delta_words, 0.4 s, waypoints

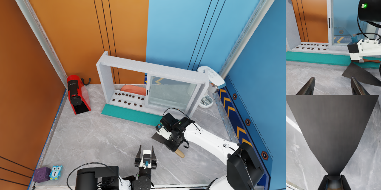R 182 816 294, -1 100 4, 68 -2 73, 20. L 42 750 257, 9 -1 100, 100 2 -9, 54. Camera 901, 3 78 62, 100 -3 0

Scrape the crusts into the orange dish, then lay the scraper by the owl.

R left 24 up 30 away 39 tipaway 4 cw 15 tipleft 2 close 20 L right 47 down 18 tipaway 0 close 1
